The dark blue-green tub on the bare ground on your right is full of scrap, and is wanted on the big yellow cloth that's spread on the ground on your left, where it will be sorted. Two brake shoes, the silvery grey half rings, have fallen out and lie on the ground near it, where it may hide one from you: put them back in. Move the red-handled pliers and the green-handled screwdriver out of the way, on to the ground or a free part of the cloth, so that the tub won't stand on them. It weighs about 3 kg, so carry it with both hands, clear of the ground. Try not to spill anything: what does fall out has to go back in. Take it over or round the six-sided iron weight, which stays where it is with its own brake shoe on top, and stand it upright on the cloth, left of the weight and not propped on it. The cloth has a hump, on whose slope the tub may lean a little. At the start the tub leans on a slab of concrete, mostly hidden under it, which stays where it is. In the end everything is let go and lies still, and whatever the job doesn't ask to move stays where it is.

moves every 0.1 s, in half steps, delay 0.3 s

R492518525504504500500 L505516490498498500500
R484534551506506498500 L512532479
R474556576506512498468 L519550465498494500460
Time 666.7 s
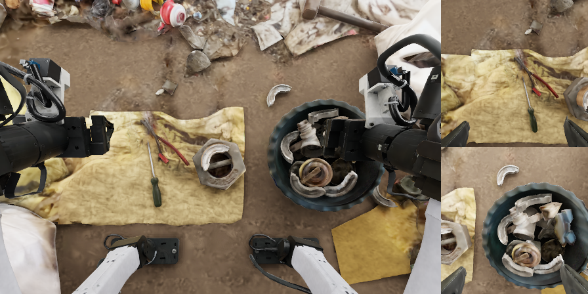C575 R561602283500589546600500501092 L434600284500588548600499502092

R470568592504518500468 L524556454500490500460
R472580600500524502485 L525562446498486502481
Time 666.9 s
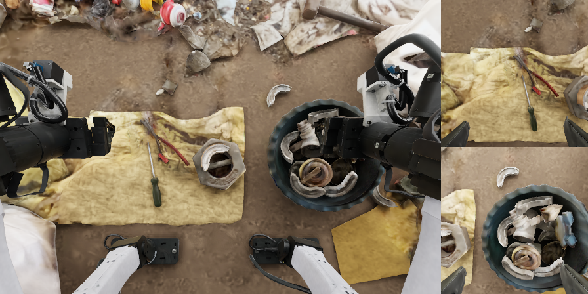C575 R559605287500588548600500501092 L435604282501589545600498502092

R472582600496526504500 L525568446498484502500
R472580600494526505500 L522572450498482500500
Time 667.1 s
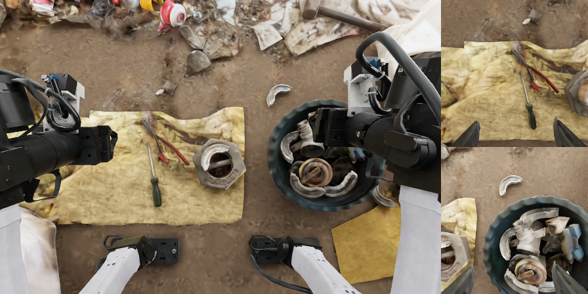C575 R556610295500586551600499500061 L437610279501590544600498502053

R472578602494526505500 L520572449498480500500
R471574606492526505500 L520572449496480500500
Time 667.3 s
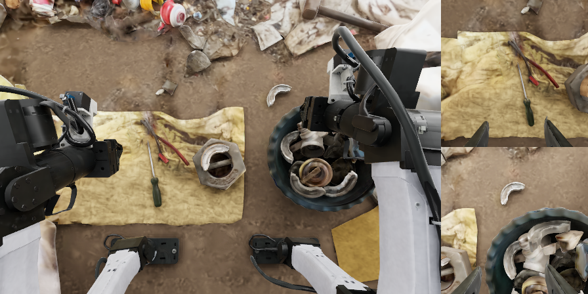C575 R553617304502587550600500496060 L440616274500591542600499503052

R471562614494526505500 L520572449496480500500
R470550622496524506500 L520574451498480500500
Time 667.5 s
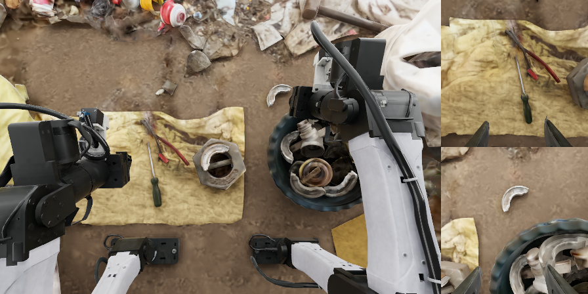C575 R550626312503589546600501490060 L443623269499592540600499506052

R468548624494524505500 L518574453498478500500
R468556618490522505500 L518574455498478500500
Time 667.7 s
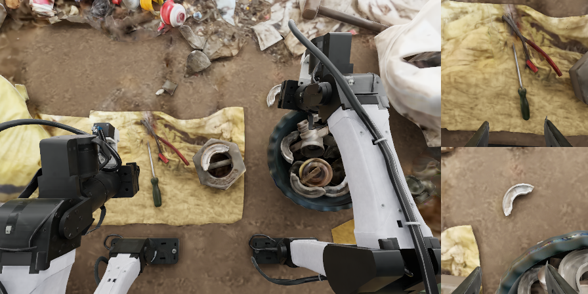C575 R547635320504592540599502485060 L445630264498593537600499508052

R469564614486522505500 L518576457498476500500
R487578581482522503500 L515576461500476500500
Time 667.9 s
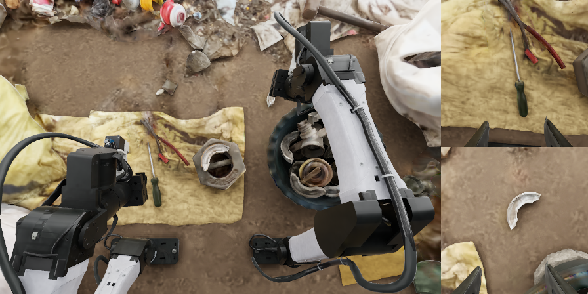C575 R545640330505593536598503480060 L448637259497594535600500510052

R504590554482522503500 L513578465500474498500
R522566500482518501500 L505566486502476498500
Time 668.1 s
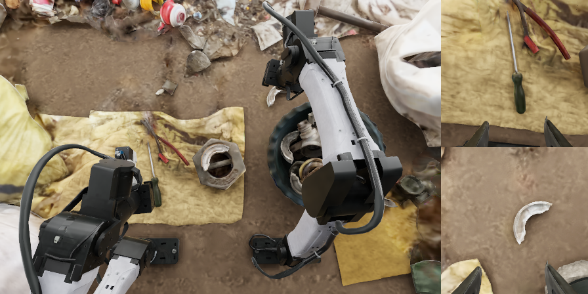C575 R542647339505596529597502475060 L450645255496595532599500512052

R535538469484514501500 L498556504504480498500
R533506469492510501500 L495530510504486500500
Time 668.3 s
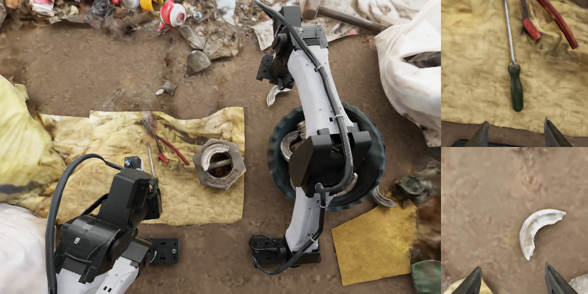C575 R541657343506598520596500471060 L452652251495595531599500515052

R525486486500508500500 L494514503502492502500
R512464503508504501500 L496502506504494502500
